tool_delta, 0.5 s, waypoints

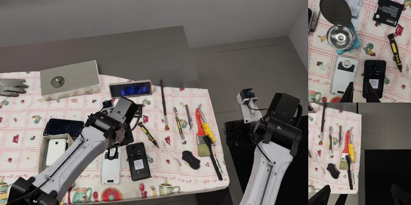R 261 734 308, -8 88 47, 99 0 16, 94. L -123 841 315, -6 96 26, 96 -1 27, 21. Camera 958, 0 88 47, 100 0 0

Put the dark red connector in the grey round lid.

R500500500500500500501 L385540526504468487499
